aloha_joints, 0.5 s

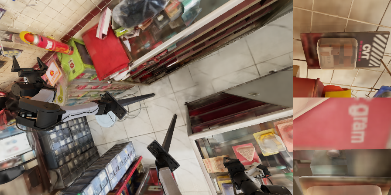R joints -41 116 84 -65 3 -16, 256 -463 24, -13 5 -99, -42 -91 1, 65. L joints 110 94 49 54 51 -110, -25 681 268, 52 85 8, -23 5 97, 91. Camera 403 -31 669, -28 17 -95, 63 -71 -31
[1.912, 1.639, 0.852, 0.944, 0.884, -1.916, 0.99, -0.720, 2.032, 1.471, -1.127, 0.055, -0.283, 0.71]

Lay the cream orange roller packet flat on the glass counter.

[1.877, 1.687, 0.892, 0.958, 0.845, -1.942, 1.00, -0.719, 2.031, 1.472, -1.140, 0.054, -0.282, 1.00]
